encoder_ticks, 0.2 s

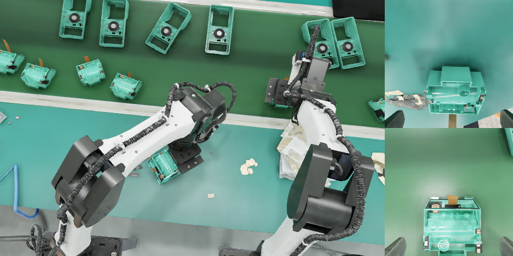R joints -9 114 76 -19 -2 -4, 487 -297 67, 55 -4 -83, -6 -100 0, 94. L joints -41 120 95 -78 -4 11, 266 14 76, -13 20 -97, -79 -62 -2, 94. Camera 66 -42 865, 33 2 -94, 9 -100 1
1951,3347,2916,1833,2020,1999,94,1581,3408,3128,1156,2007,2168,94

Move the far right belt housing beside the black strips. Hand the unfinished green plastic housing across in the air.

1951,3347,2917,1833,2020,1999,94,1574,3414,3135,1116,1996,2172,94
